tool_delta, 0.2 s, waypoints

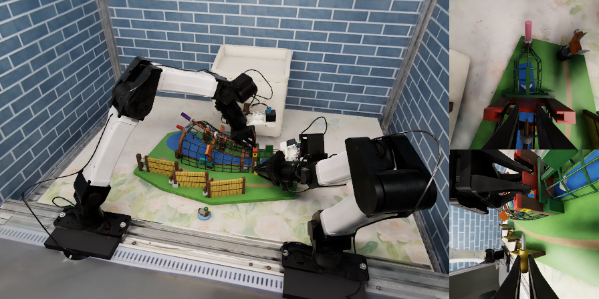R 100 605 677, -73 43 53, 50 87 -1, 11. L 92 611 809, 49 87 -2, -5 0 -100, 26. Camera 704, 0 62 79, 100 0 0

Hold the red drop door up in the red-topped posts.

R500500500500500500489 L508501487500501499498
